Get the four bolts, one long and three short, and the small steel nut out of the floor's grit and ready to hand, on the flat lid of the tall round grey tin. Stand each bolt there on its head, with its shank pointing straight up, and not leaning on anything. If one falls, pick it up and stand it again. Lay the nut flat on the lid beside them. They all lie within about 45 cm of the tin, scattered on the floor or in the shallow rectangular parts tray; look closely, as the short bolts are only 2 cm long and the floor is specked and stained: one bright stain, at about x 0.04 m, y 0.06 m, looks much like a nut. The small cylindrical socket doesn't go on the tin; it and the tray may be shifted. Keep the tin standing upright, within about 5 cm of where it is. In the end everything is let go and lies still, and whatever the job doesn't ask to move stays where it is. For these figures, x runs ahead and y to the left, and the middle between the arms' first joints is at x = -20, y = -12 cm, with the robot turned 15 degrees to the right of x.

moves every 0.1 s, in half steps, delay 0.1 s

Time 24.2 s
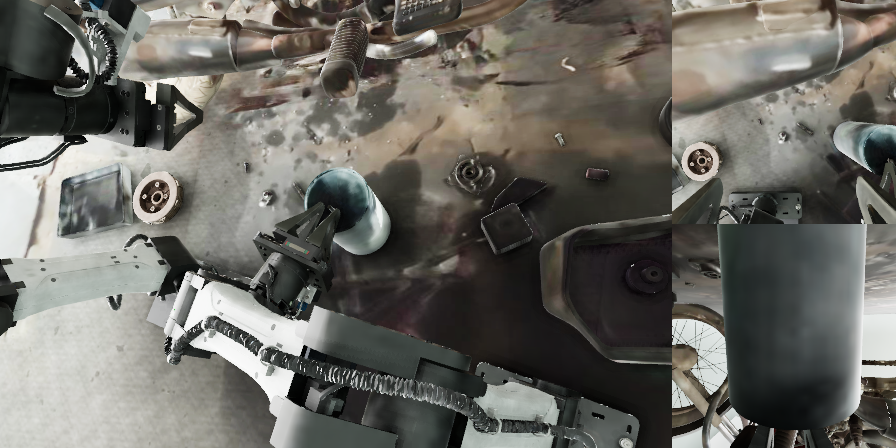C567 R458639296544535583412500547021 L416605324517589543593500463094

hold
R499492496499502504500
R496482493
R500462492499508513500
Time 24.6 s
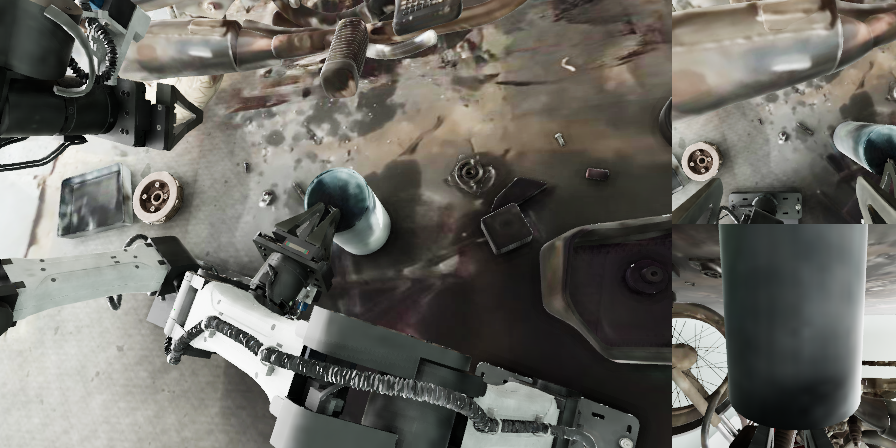C567 R458639296544535583411500546021 L416605324517589543593500463094

R504442491498512519500
R524432498499522531500
R547428505497530540500
R587426518502542549500
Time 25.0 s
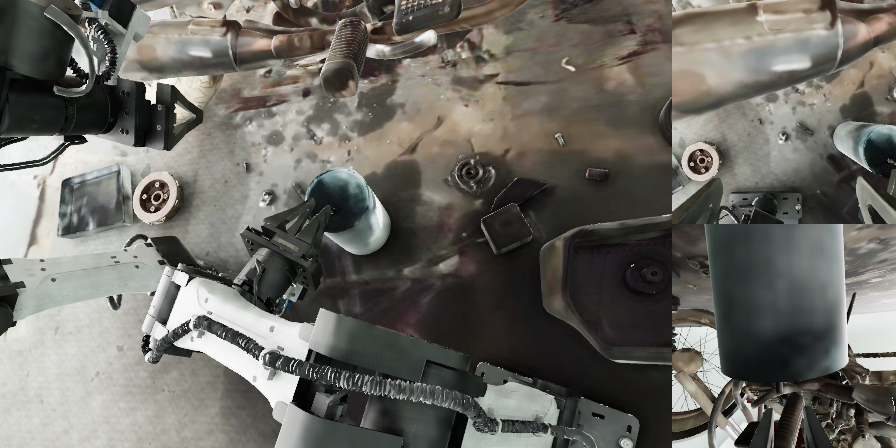C567 R457633296544540581414493550021 L416605324517589543593500463094

R617420532506552558500
R646432533514558556500
R659450527521558553500
R664486514523560544500
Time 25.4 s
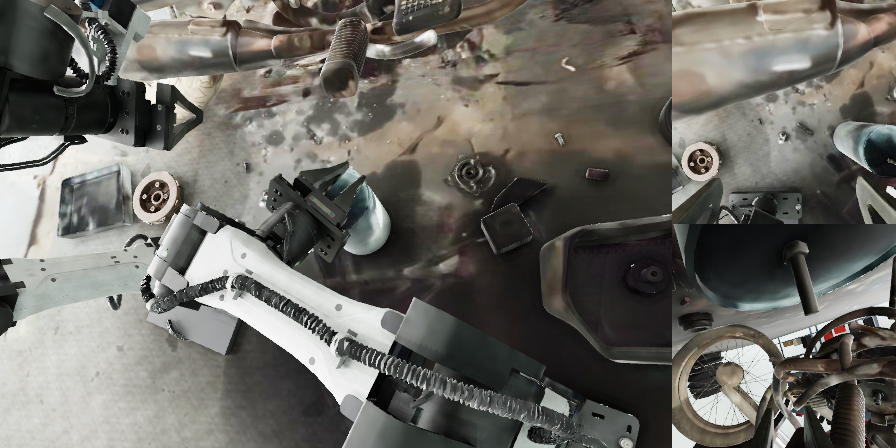C567 R474623302552548570433472569021 L416605324517589543593500463094

R658510507529562542500
R634538503534564545500
R615556501538566546500
R588576497539566550500
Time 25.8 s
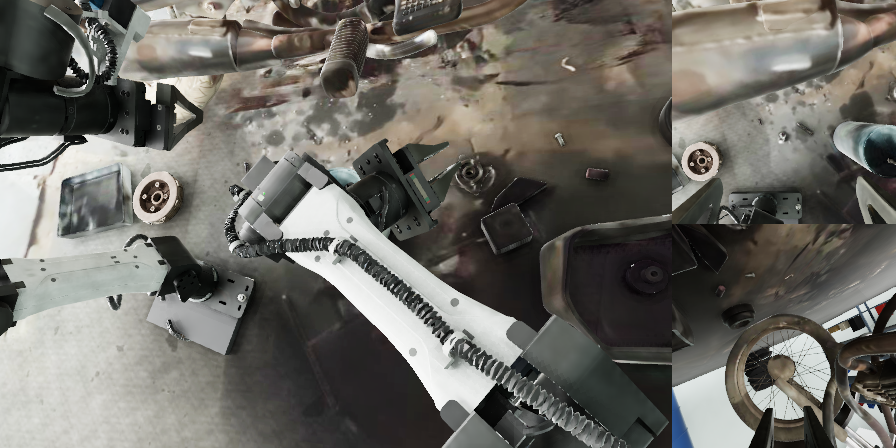C567 R501625302567550555463459583021 L416605324517589543593500463094

R567590498539568552500
R550598494540568554500
R542602494538572555500
R539602493530572555500
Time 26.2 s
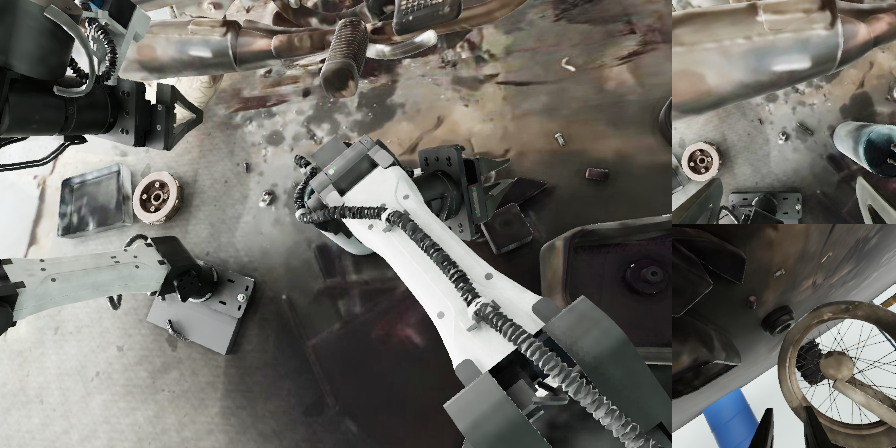C567 R514639300573557538499446584021 L416605324517589543593500463094

R539602493523574554500
R546590493517572555500
R550576496512568557500
R553558506512560565500
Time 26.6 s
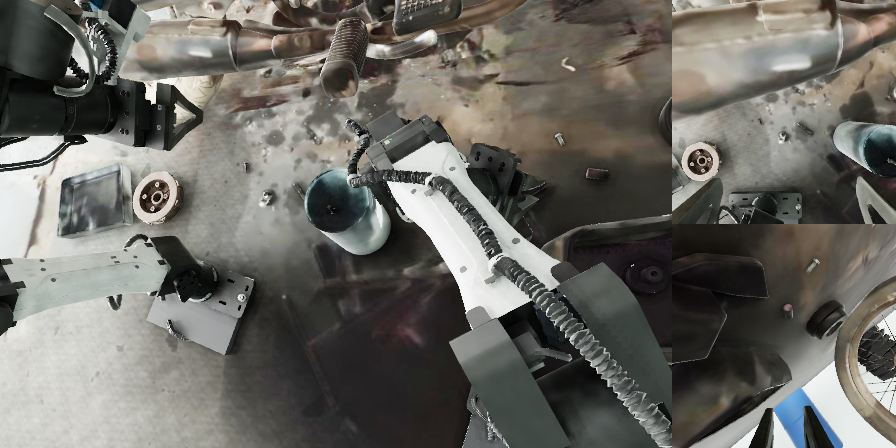C567 R523652298569571516540445573021 L416605324517589543593500463094

R549546517513554569500
R537534541522540573500
R524524566533530576500
R507522605545524576500
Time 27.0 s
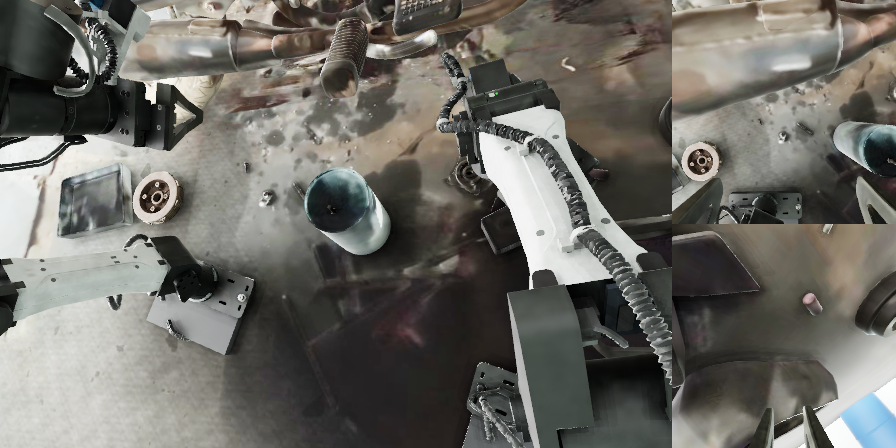C567 R535659297548588497575461554021 L416605324517589543593500463094

R496520635555520573500
R485528650555516567500
R478540649552514563500
R476540638548512554500
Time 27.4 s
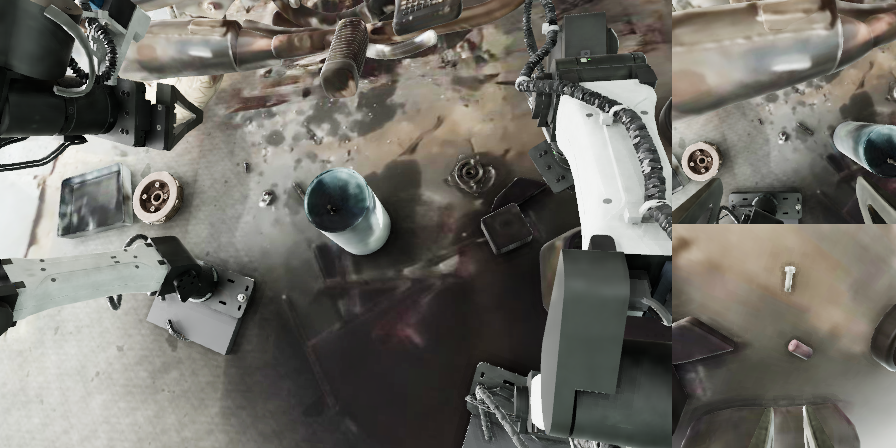C567 R538664310519598507591480536021 L416605324517589543593500463094

R478530631547512548500
R480520612542510537500
R485512598538510530500
R488500577532510521500
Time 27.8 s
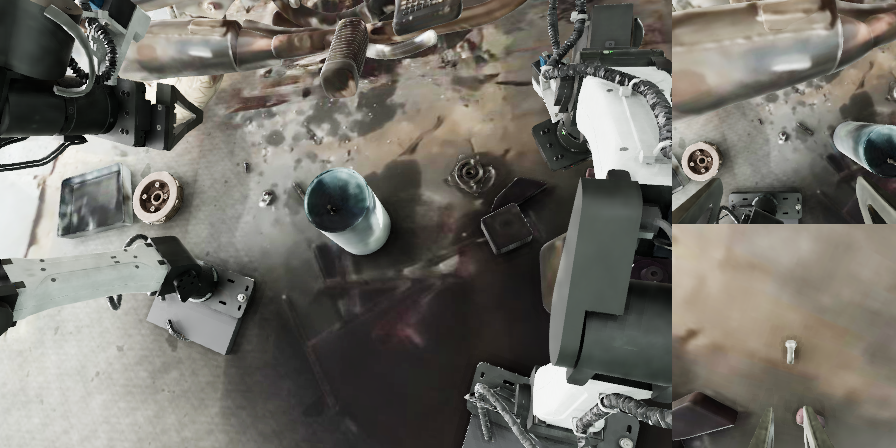C567 R535673322500598519595494530021 L416605324517589543593500463094

R492492562527508516500
R496488550522506513500
R496488544519506512500
R498488542519506510500
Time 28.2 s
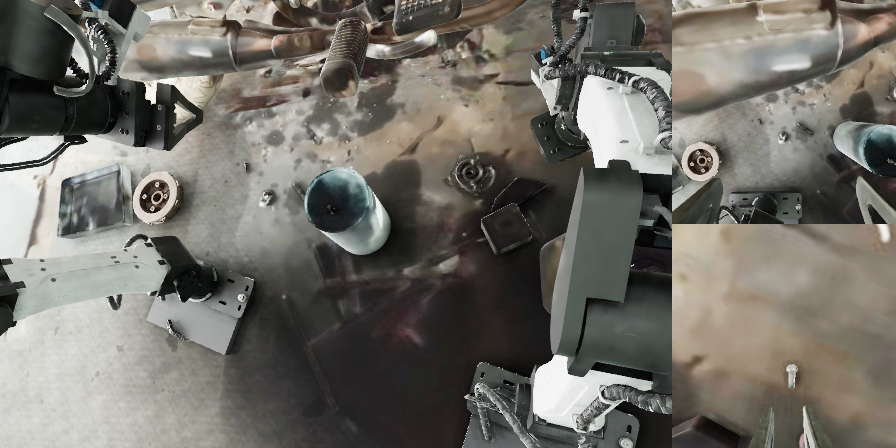C567 R534673325497597522596496529021 L416605324517589543593500463094

R500490541516506508500
R499490539516506508500
R499490539516506508500
R499488539516506508500
R499488539516506508500
R499488539516506508500
R499488539516506508500
R499488539516504508500
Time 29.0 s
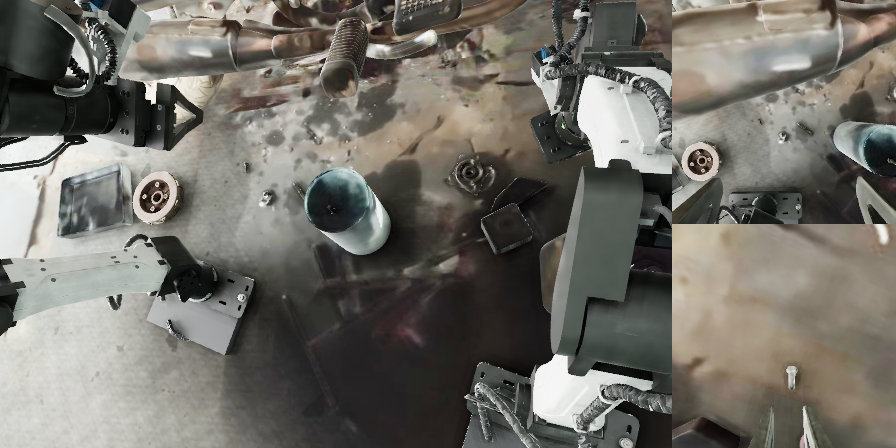C567 R534673325496597523596497528021 L416605324517589543593500463094

R500488535516504506500
R500490527512502505500
R499494521509502504500
R500494516507502502500
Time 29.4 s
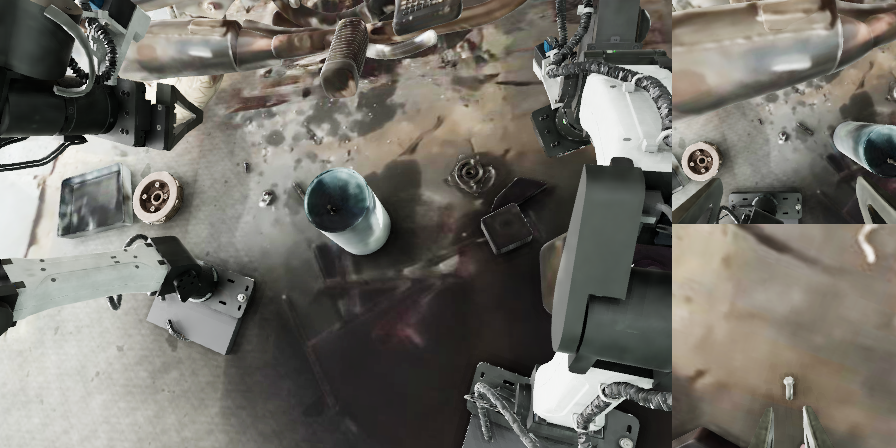C567 R534673328495596527596498527021 L416605324517589543593500463094

R500494516507502502500
R500494516507502502500
R502494516507502502500
R502494516507500502500
R502494516507500502500
R502494516507500502500
R500494516507500502500
R500494516506500501500
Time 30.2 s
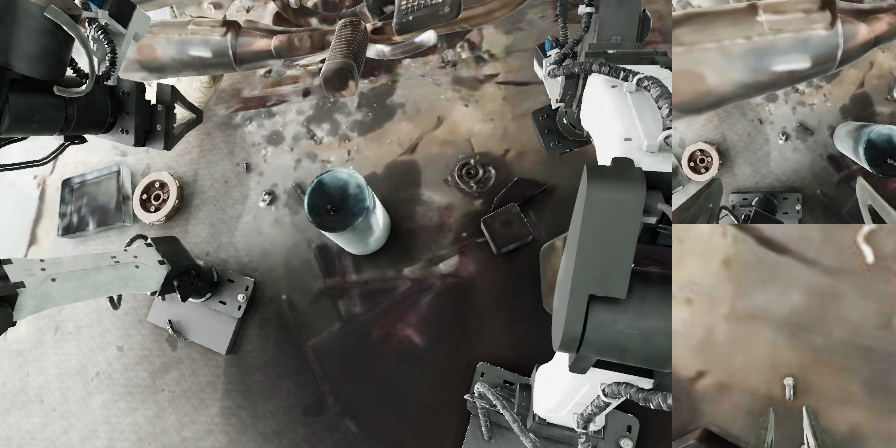C567 R534673328494596527596498527021 L416605324517589543593500463094

R501496514506500501500
R501496512
R500496510
R500496510
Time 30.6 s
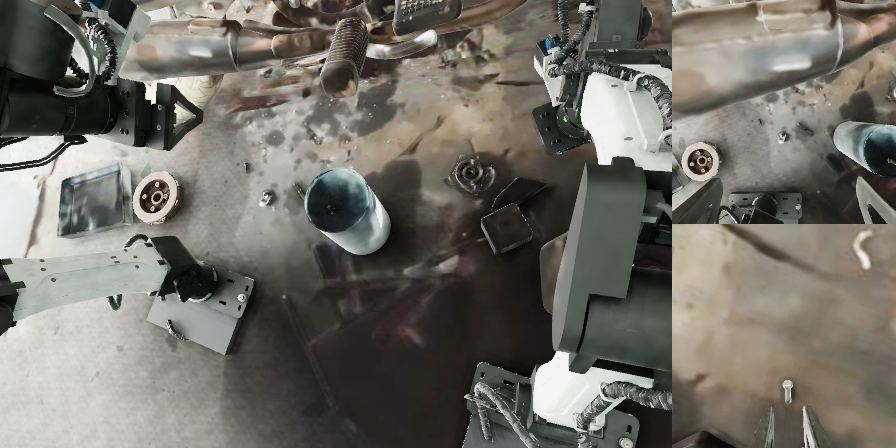C567 R534672329494596528596498527021 L416605324517589543593500463094

R500498508
R501502506502498500500
R502506501500496500500
R503510497
R504512493498492499500
R506514490498490499500
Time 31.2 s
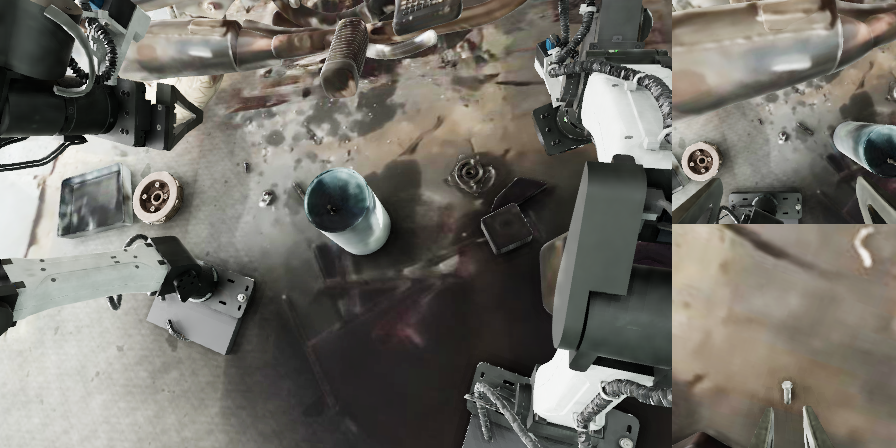C567 R534673329494596528596498527021 L416605324517589543593500463094

R504514491498490499500
R502520489496492499500
R499524488494492499500
R497526488494492501500
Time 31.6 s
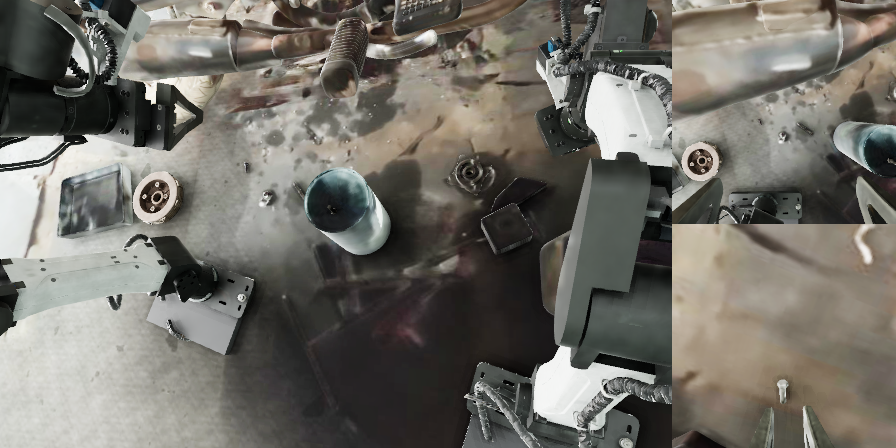C567 R535674328494596526596498529021 L416605324517589543593500463094

R497526488494494501500
R497524488494496501500
R497522488494496501500
R497520488496496501500
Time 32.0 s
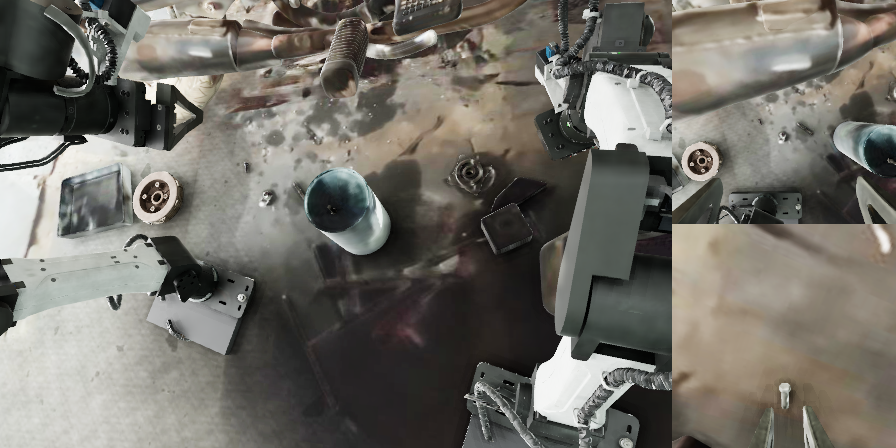C567 R535677327493597524596499530021 L416605324517589543593500463094

R498518490
R498516490496496501500
R497518488494496501500
R497520486494496501500
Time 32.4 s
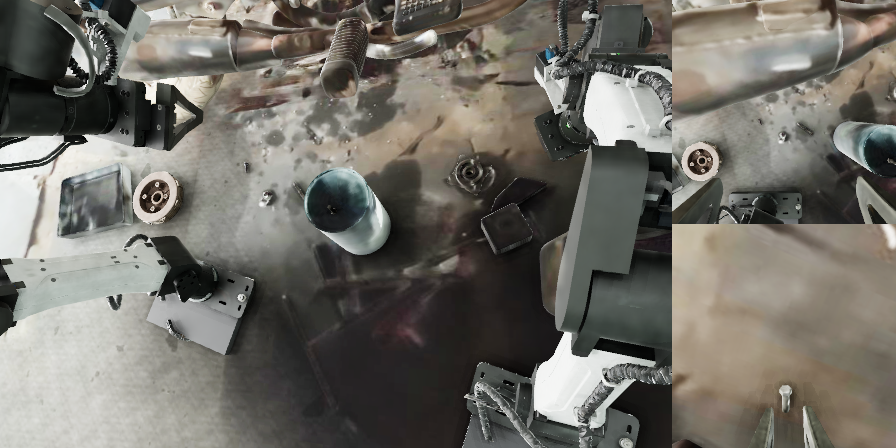C567 R535677327493597523596499530021 L416605324517589543593500463094

R497518488494496501500
R497516488496496501500
R498518490496496501500
R498518490496496501500
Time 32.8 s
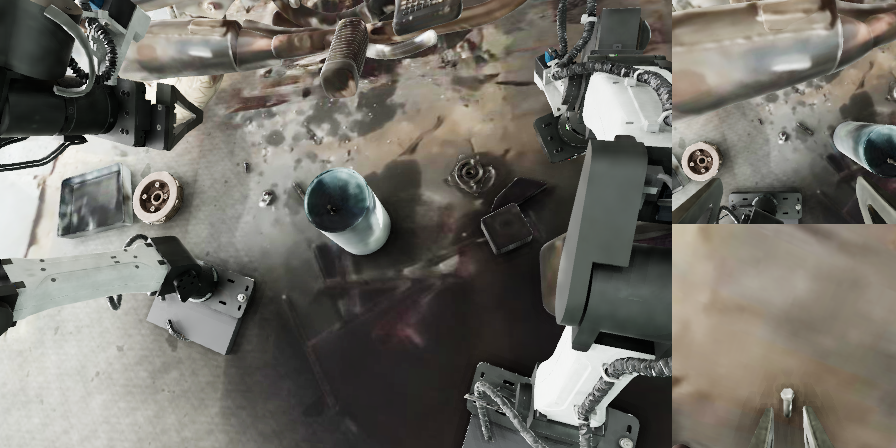C567 R535679327493597522596500530021 L416605324517589543593500463094

R498518490496496501500
R498518492496496501500
R498520492494496501500
R500500500500500500500
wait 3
R500502498500500500479
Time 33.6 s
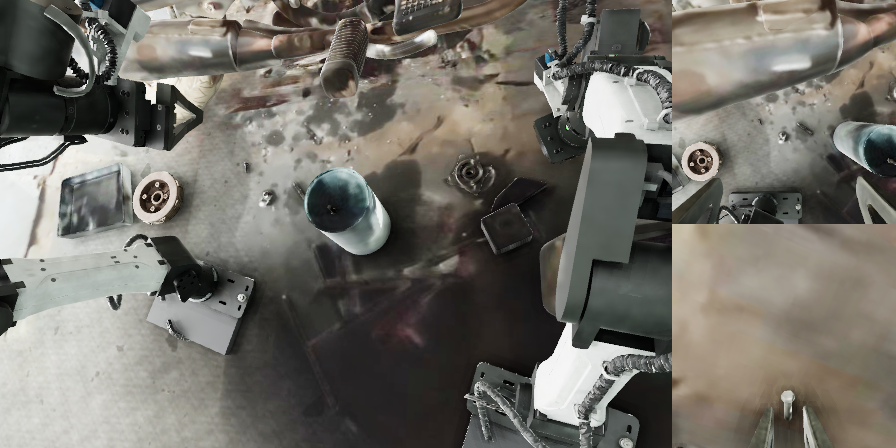C567 R535679327493597521596501530021 L416605324517589543593500463094

R500502498500500500479
R500502498500500500493
hold
hold
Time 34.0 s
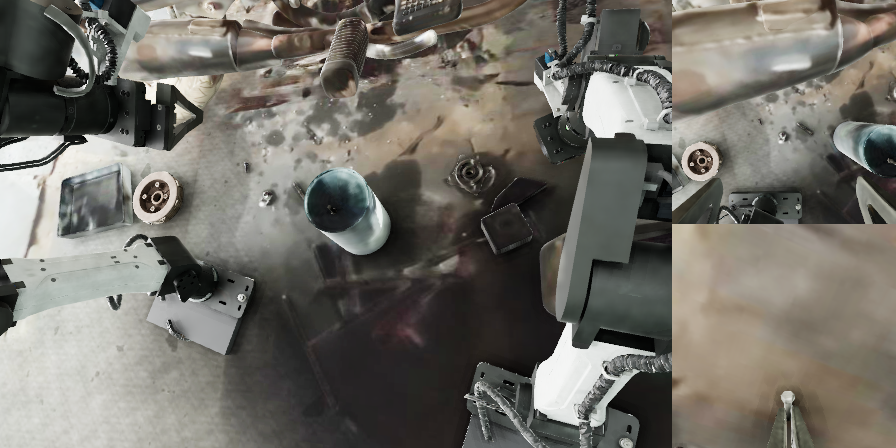C567 R535679327493597522596501530004 L416605324517589543593500463094

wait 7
R499502496
hold
R492486492497502503497
R487470487495506505497
R461454468491518514497
R439438451487528524497
R411424429479540534497
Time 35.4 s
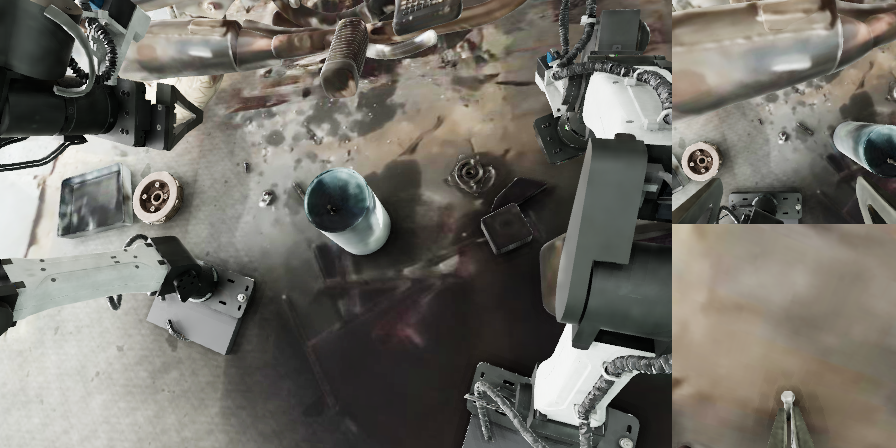C567 R533678325491598520597505523004 L416605324517589543593500463094

R390422411473546543497
R380428402467550549497
R381434397459554551497
R384432403453554552497
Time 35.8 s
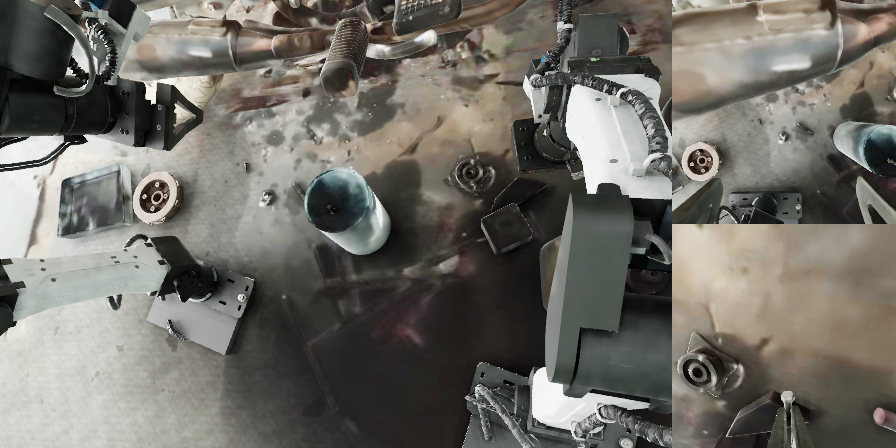C567 R518668315475596514597525500004 L416605324517589543593500463094

R385428408452552555497
R387426416450550555497
R388424420448548556497
R391422423445548554497
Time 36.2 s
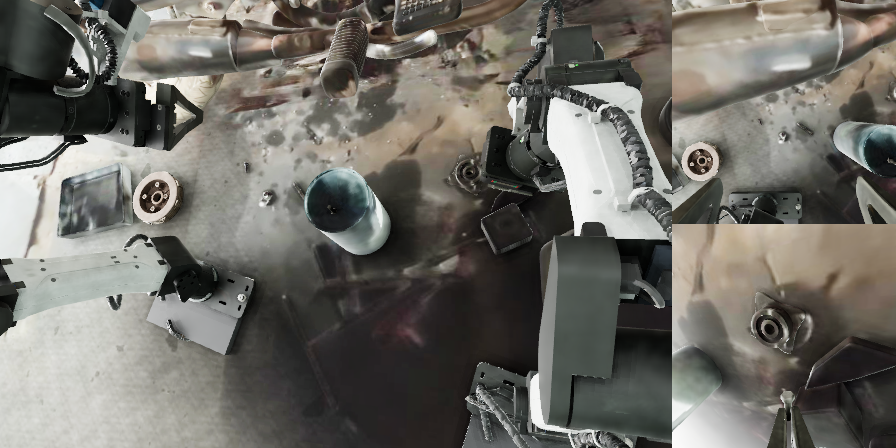C567 R505661308457590506587543475004 L416605324517589543593500463094

R394422427443546553497
R400420425441546553497
R404418426441544555497
R413416422440542558497
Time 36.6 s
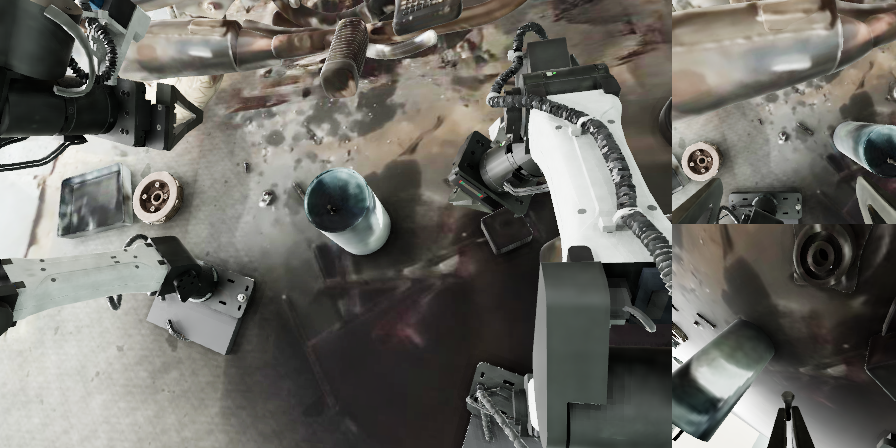C567 R492654301437578498567553447004 L416605324517589543593500463094

R419410421442540559497
R424408426443538561497
R428404431443536563497
R428406458441532562497
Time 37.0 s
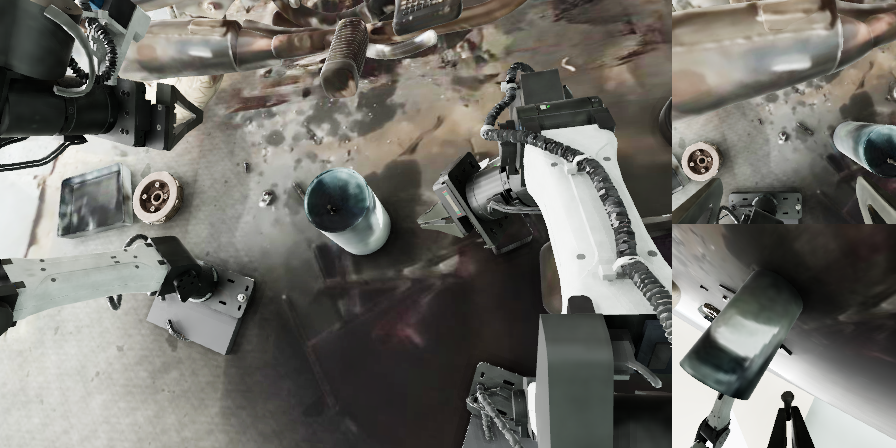C567 R481645291417556496537549421004 L416605324517589543593500463094

R428410482438528560497
R425418522443520553497
R423426547445512546497
R424440561452504538497
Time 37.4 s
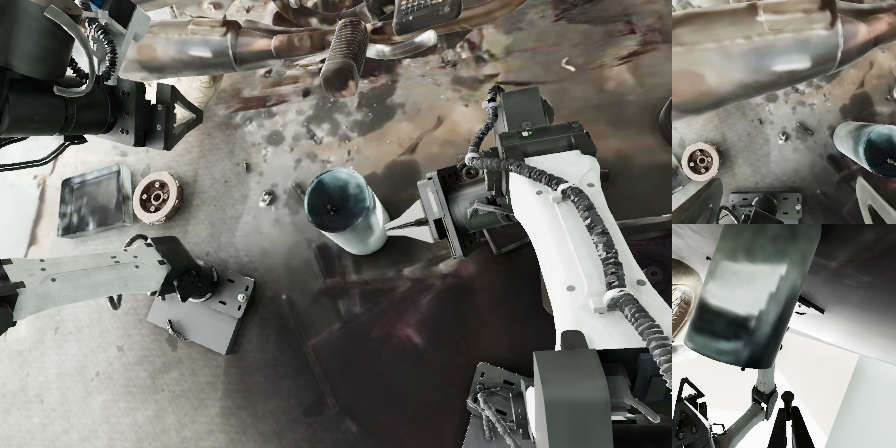C567 R471637291406534495517531406004 L416605324517589543593500463094

R429450573458500531497
R443460561469498524497
R454466546476496518497
R469470526485496514497
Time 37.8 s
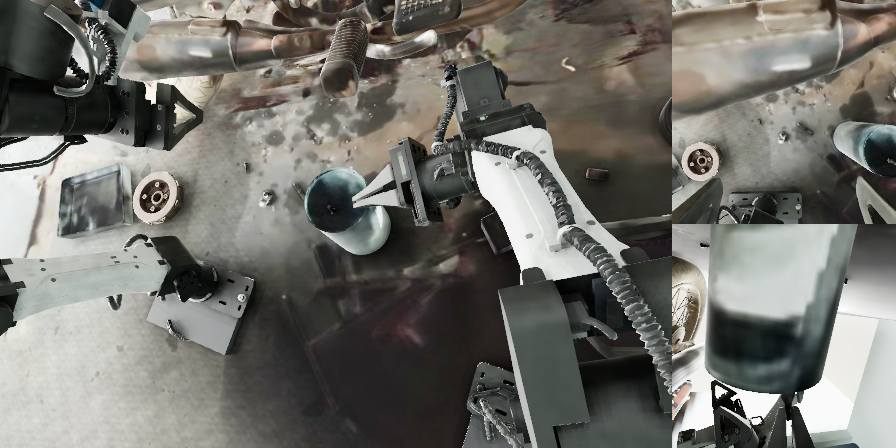C567 R463636300403524490514515402004 L416605324517589543593500463094

R480470513490496511497
R487470505496496509497
R488470503498496509497
R488472503498496509497
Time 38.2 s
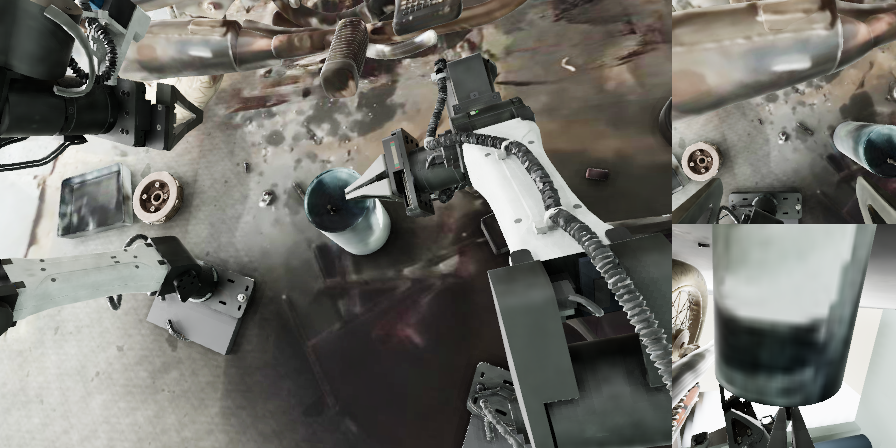C567 R462635301403523490513511402004 L416605324517589543593500463094

R488474501498496509497
R490474500498496509497
R490474500498496509497
R489474498498496509497
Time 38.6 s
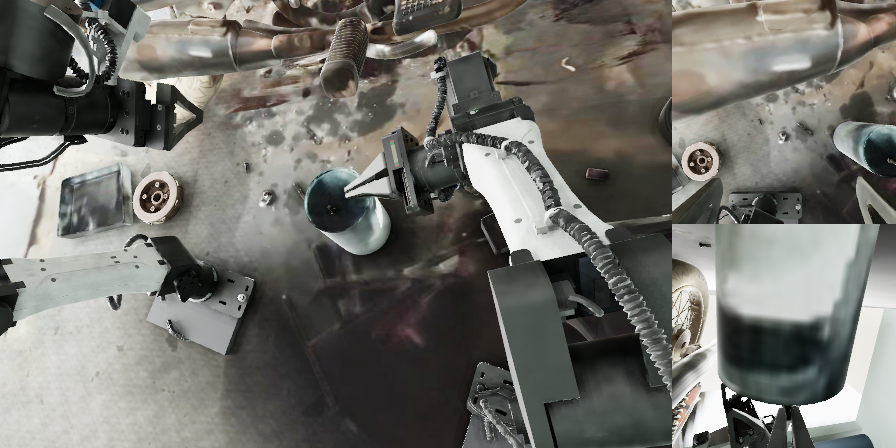C567 R462635302403523490513511401004 L416605324517589543593500463094

R489474498500496508497
R489474498500496508497
R489476497500494508497
R491476496500494508497
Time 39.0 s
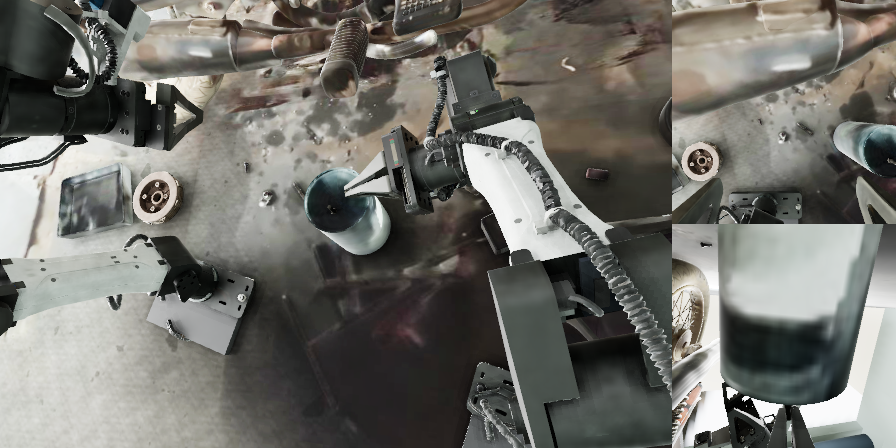C567 R462635302403523490513511401004 L416605324517589543593500463094

R491476496500494508497
R489476497500494508497
R489476497498494509497
R489476497498494509497
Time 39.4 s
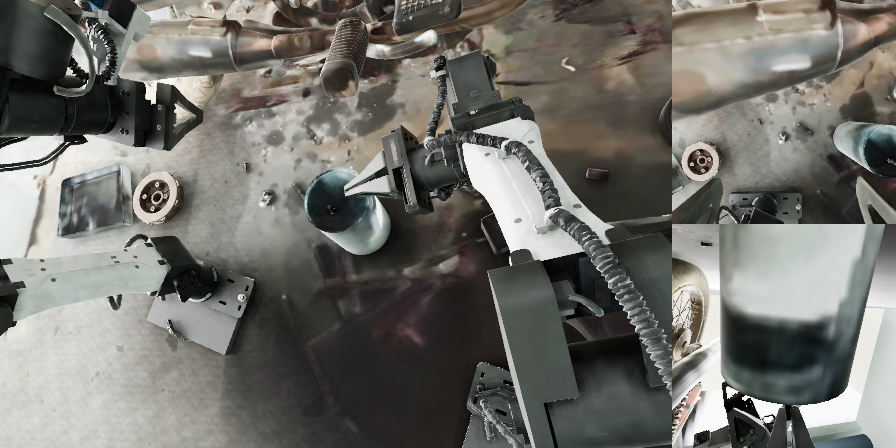C567 R462635302403522490513511401004 L416605324517589543593500463094

R491476496498494509497
R491476496500494508497
R491474496500496508497
R491476496498496509497
R491476496498496509497
R490476494498494509497
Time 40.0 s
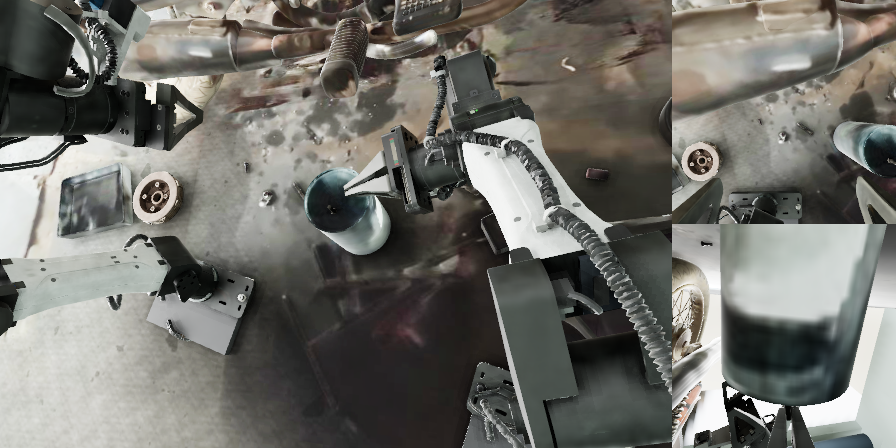C567 R461635302403522490513511401004 L416605324517589543593500463094

R490476494498494509497
R490476494498494509497
R492482492496494507497
R491486488494494508497
R492492485489494507497
R493494481487494507497
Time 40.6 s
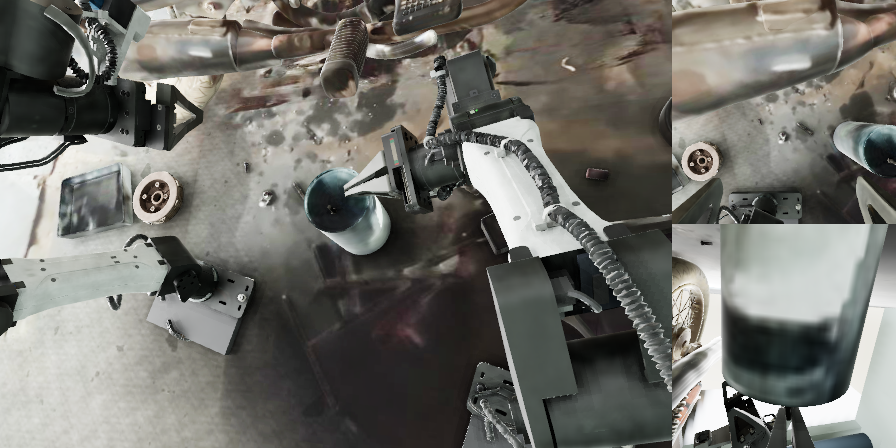C567 R461635302403522490513511401004 L416605324517589543593500463094

R495498479483494508497
R494502477481494507497
R496504474479494507497
R495506472479496507497
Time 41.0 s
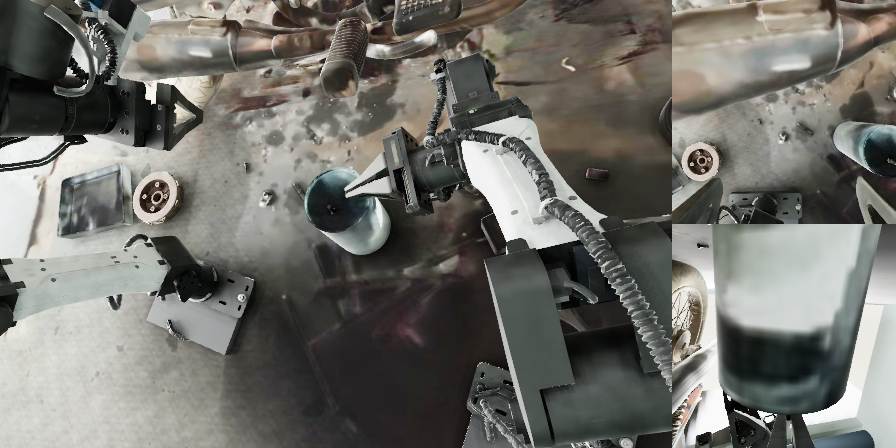C567 R461637302403521489513508401004 L416605324517589543593500463094

R495502472481496507497
R496502474481496507497
R493498481485494506497
R493500481483494504497
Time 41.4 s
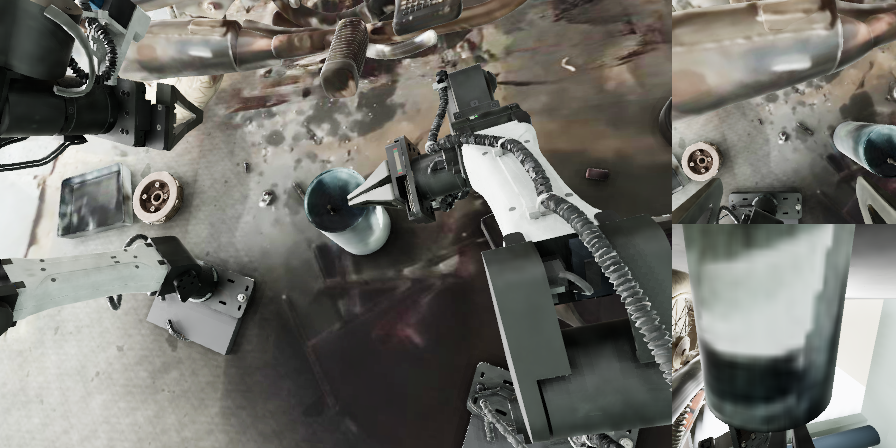C567 R462639300403520487514504401004 L416605324517589543593500463094

R494504483483496504497
R500500500500500500497
R500500500500500500497
hold
